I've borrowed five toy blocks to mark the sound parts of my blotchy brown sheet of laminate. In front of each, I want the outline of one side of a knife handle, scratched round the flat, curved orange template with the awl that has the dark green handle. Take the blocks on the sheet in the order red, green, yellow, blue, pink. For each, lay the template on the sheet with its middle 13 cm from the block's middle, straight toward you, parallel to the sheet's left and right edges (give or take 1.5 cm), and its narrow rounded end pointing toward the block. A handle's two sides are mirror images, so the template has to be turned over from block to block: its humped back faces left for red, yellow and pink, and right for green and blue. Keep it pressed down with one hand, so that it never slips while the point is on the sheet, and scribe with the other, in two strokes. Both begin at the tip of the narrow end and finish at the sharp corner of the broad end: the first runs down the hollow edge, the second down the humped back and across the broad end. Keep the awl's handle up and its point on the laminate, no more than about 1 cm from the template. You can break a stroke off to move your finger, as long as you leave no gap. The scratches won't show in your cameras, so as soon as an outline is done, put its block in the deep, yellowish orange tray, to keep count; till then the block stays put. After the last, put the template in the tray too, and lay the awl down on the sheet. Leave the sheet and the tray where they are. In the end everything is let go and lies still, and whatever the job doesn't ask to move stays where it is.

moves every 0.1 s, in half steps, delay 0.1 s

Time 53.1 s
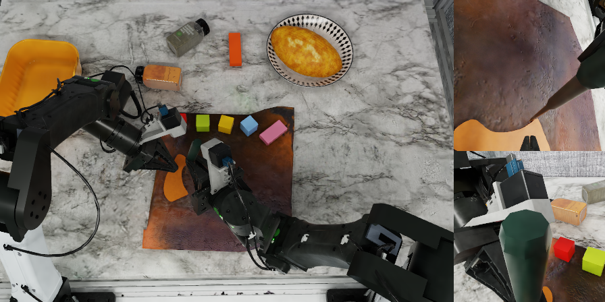C569 R484684316440521577580524556012 L475701315575557467498452412000

R497500489 L495482509518544485500
R499500489500496500490 L493486502515546486500
R501498490 L498488506515544486500
R501496490 L500486513515540486500
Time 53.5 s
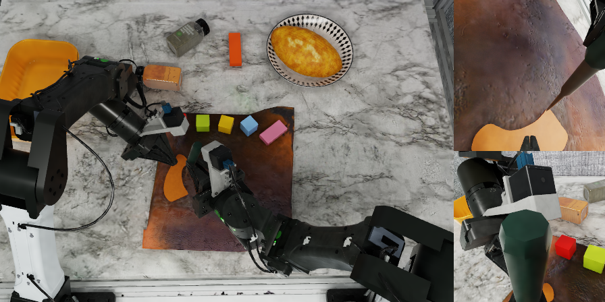C569 R484684314439521577579524556012 L474702318570558457479460411000

R501500484500494500490 L506486519512526489500
R503504478500492500490 L512484521510516491500
R504504476500492500490 L512482515503504492500
R499500478500492500490 L511482512500498494500
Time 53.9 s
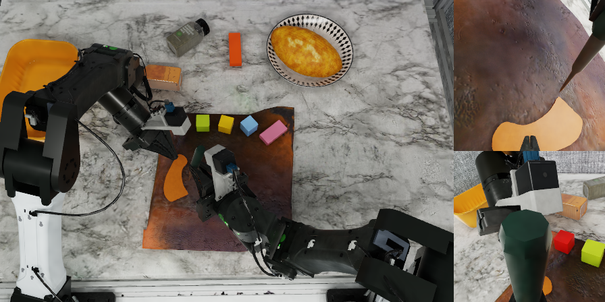C569 R486685312439522576579523557012 L474704322563560451463469413000

R495494484501494503490 L509482505498496493500
R494492487501494503490 L509482505498496493500
R495496490 L509482505498496493500
R494496492 L509482505498496493500
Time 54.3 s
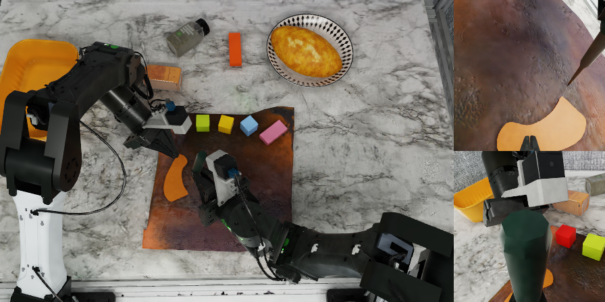C569 R487686310438523575578523558012 L474704323563560451462469413000

R494494492 L509482505496496492500
R494494492 L509482505498496493500
R494494494 L508484503497496495500
R493494496 L506488500497498495500
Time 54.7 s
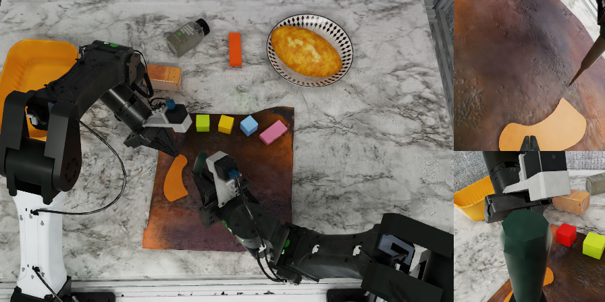C569 R487686310437523574578523558012 L475703323564560452462470412000

R495494496 L504490501
R495494496 L502494501
R496494499
R496494499
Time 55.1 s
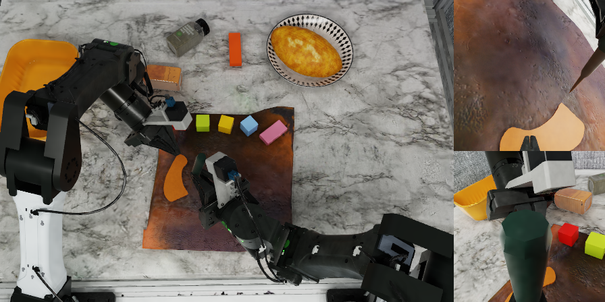C569 R486686309436523574577523559012 L475701323566558452463469412000

R498496499
hold
hold
hold
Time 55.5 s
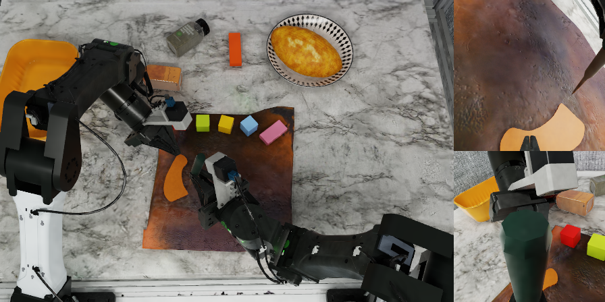C569 R486685309436522574577524560012 L476701323566558452462470412000

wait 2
R475508525500504500490 L502526507504500499500
R449514551500506500490 L504550514509500499500
R433514560500506500490 L503566511506500500500
R439514557501506503490 L500570506
